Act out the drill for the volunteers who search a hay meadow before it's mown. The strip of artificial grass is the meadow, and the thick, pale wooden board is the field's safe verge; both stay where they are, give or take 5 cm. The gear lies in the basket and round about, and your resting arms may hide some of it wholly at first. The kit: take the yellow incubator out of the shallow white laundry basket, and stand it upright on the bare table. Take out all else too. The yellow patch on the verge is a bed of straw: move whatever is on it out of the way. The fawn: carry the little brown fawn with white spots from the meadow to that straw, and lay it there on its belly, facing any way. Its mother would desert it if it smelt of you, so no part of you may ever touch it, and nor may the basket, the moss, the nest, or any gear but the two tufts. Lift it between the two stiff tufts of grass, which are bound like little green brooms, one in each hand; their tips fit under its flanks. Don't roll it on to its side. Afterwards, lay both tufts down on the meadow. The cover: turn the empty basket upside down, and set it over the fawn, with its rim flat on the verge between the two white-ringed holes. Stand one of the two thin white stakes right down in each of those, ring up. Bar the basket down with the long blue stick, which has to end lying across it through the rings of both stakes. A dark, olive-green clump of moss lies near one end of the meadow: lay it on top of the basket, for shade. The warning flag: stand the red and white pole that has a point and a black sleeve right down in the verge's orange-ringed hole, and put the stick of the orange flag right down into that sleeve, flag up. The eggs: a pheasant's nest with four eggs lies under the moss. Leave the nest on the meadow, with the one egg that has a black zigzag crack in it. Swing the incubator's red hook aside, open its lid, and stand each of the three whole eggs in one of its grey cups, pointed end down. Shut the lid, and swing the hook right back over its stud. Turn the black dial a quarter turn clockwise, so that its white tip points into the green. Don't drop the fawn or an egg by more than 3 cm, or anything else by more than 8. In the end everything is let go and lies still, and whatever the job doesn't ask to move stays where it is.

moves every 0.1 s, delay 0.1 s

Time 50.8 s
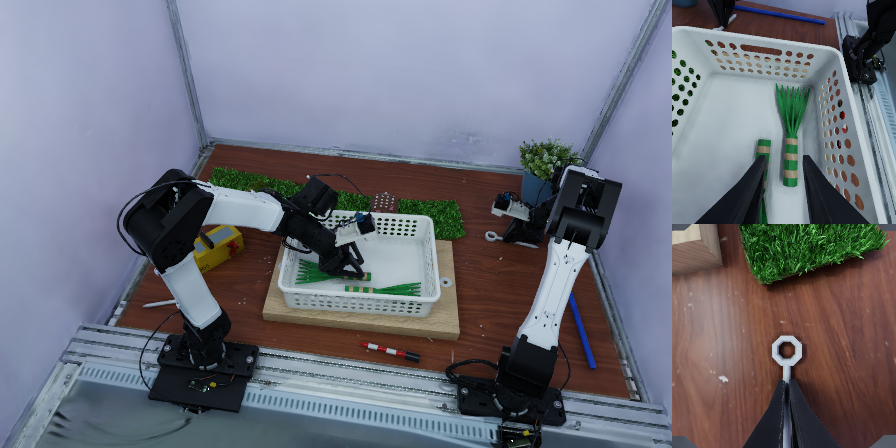C545 R622721456450585515531502595008 L525698409575565490496489401039

R501502500 L502501494499503497500
R501502500 L501501496
R501502500 L500501498
R501502500
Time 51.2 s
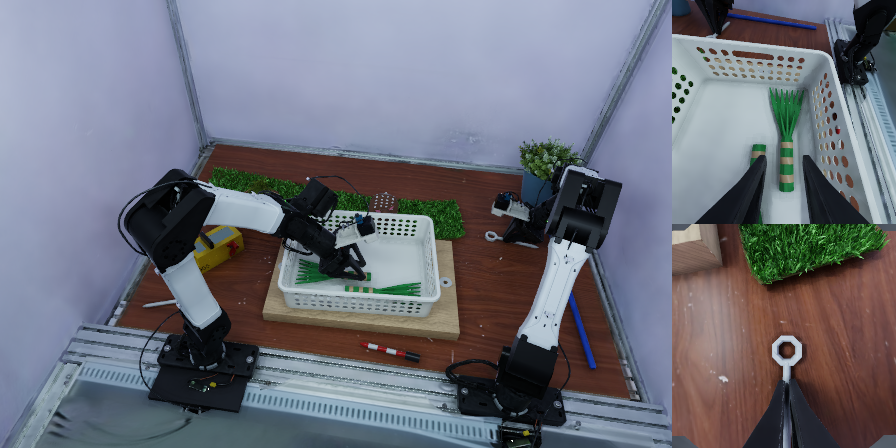C545 R622721456450585515531502595008 L526698408577563487493488401039

R501502500
R501502500
R501502500 L503509499
R501502500 L507518498
R501502500 L510525497
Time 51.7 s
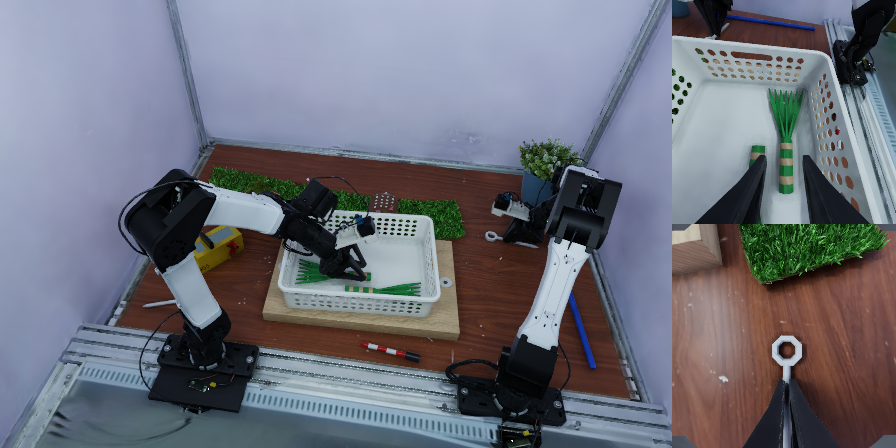C545 R622721456450585515531502595008 L526700407577563486491488401039

R501502500 L511524499
R501502500 L511518503
R501502500 L510511506502497500500
R501502500 L508508507502496500500
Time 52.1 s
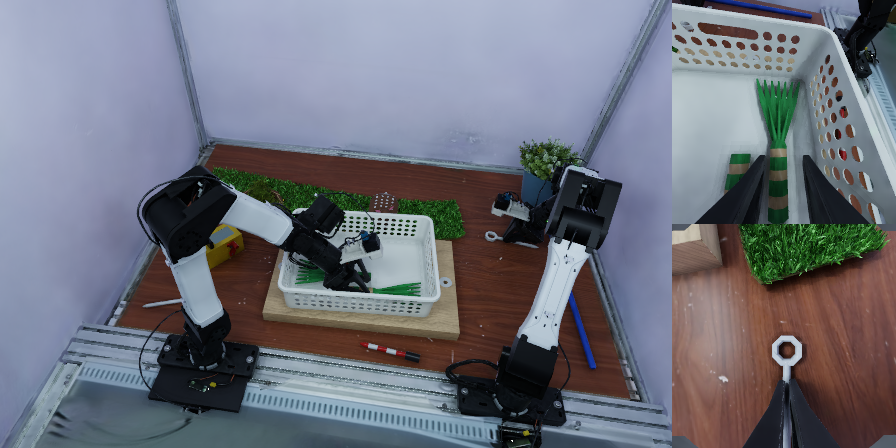C545 R622721456450585515531502595008 L529708404576563483489486402039

R501502500 L507508507502496500500
R501502500 L506508506502496500500
R501502500 L504510505501496501500
R501502500 L503507505501496501500
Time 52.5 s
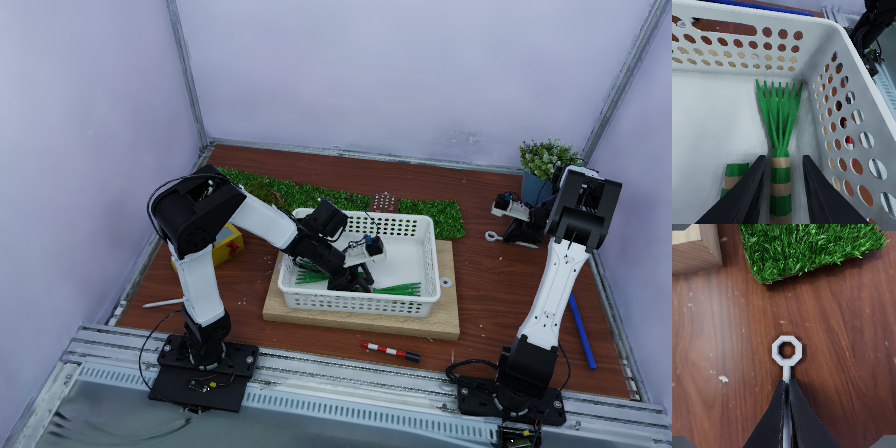C545 R622721456450585515531502595008 L531711404576563483489487401039

R501502500 L503507506501496501500
R501502500 L504507505501496501500
R501502500 L503508505501496502500
R501502500 L502506505501496502500
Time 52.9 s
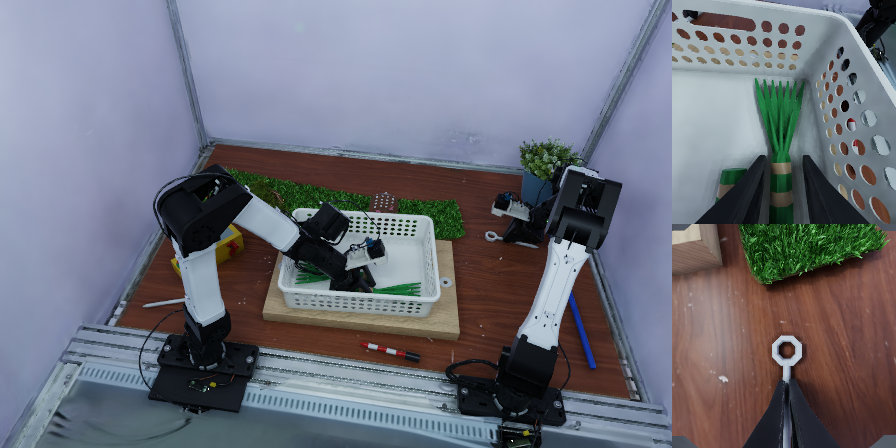C545 R622721456450585515531502595008 L532712404576563484489488401039

R501502500 L500504506501496502500
R501502500 L500503506501496502500
R501502500 L499503505500496502500
R501502500 L499503505500496502500
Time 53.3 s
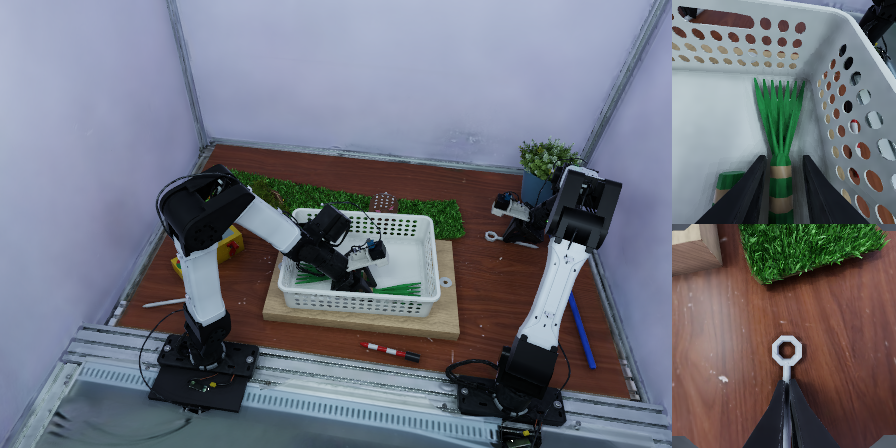C545 R622721456450585515531502595008 L532712404576562484489488401039

R501502500 L499503505500496502500
R501502500 L499503504500497502500
R501502500 L498503503
R501502500 L498503502
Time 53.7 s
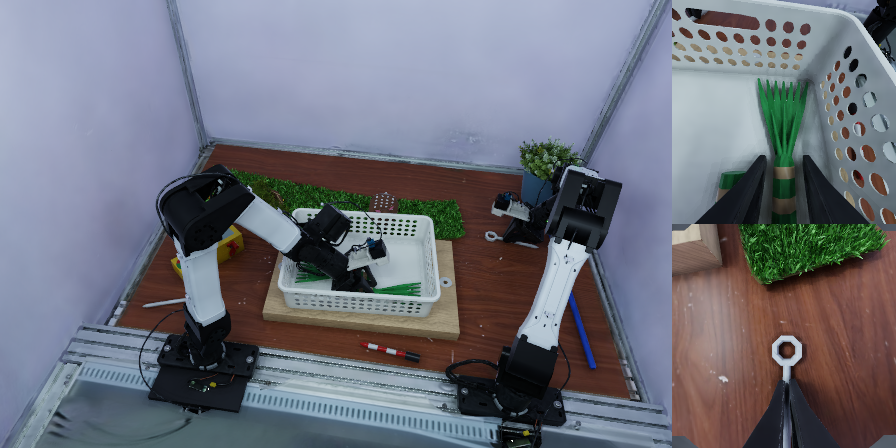C545 R622721456450585515531502595008 L532712405577563486491489401039

R501502500 L498503501
R501502500 L498503501
R501502500 L498503501
R501502500 L498503500
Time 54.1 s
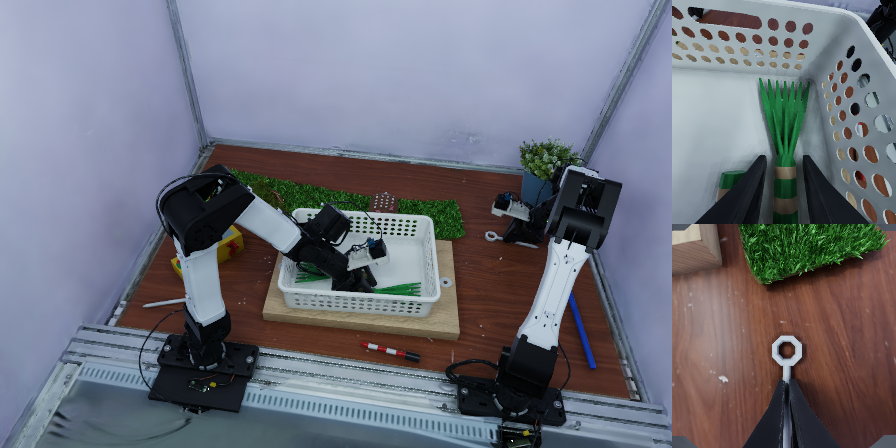C545 R622721456450585515531502595008 L532713405576563487492489401039

R501502500 L499503500
R501502500 L499503499
R501502500 L499502499
R501502500 L499502499
R501502500 L499502500
R501502500 L499502500
R501502500 L499502500
R501502500 L499502499
R501502500 L499502499
R501502500
R501502500
R501502500
R501502500 L499502500500500500460
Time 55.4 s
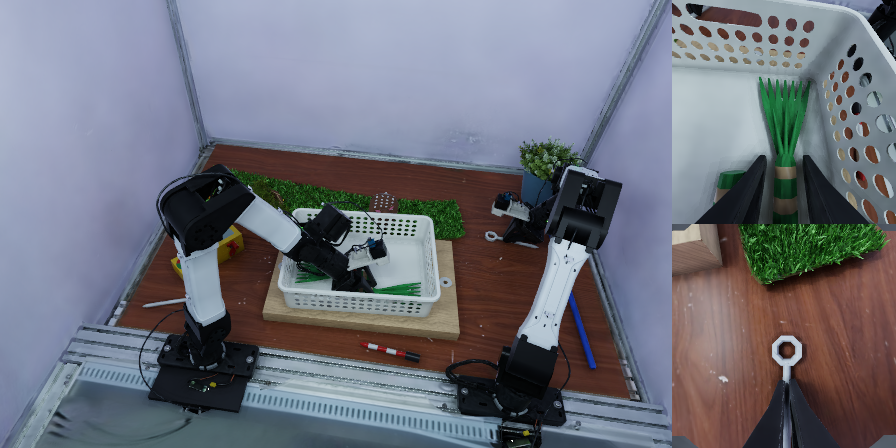C545 R622721456449585515531502595008 L532713405576563486492488401039

R501502500 L499501500500500500460
R501502500 L500499499500500499481
R501502500 L500498498500501499481
R501502500 L500498498500501499481
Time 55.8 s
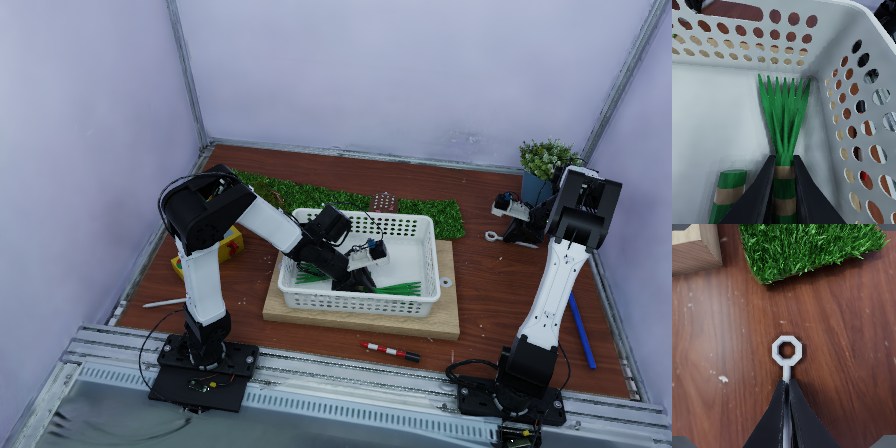C545 R622721456449585515531502595008 L532713405576564487493488401020

R501502500500500499522
R501502500499500499522
R501502499499500499517
R498502492495500499500
R498502492495500500500
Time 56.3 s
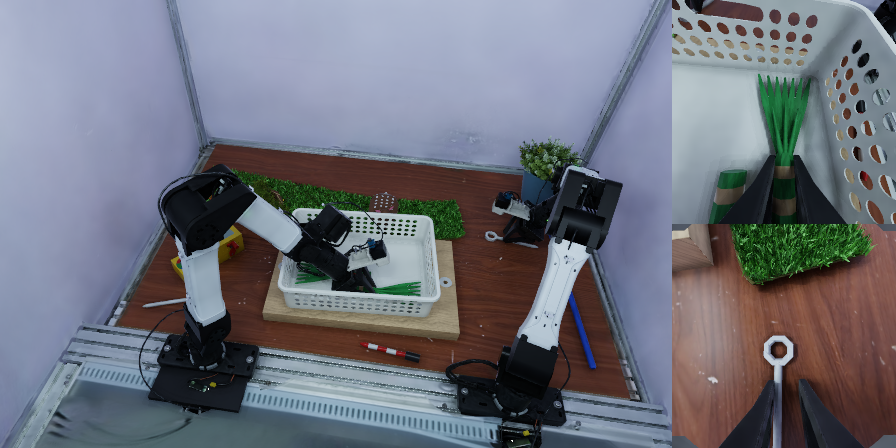C545 R623721458450585519531498595028 L532713405576564487493488401020

R498502492495500500500
R498502492495500500500
R498502492495500500500
R500492491495500500500 L500488499
R503481490495500500500 L500477499
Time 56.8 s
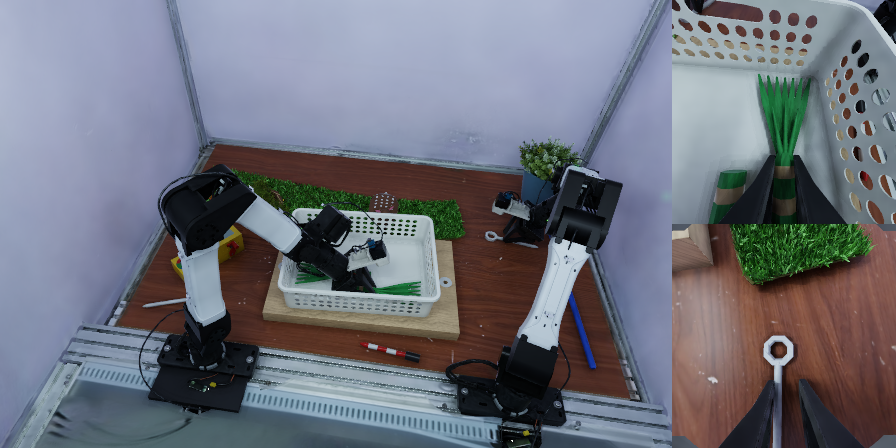C545 R623721458450585519531498595028 L532713405576564487492488401020

R504466488495500499500 L500460499
R503451486496500499500 L505444502
R487439479499499497516 L510431507504500495490
R471431473501499495516 L510429507504500495490
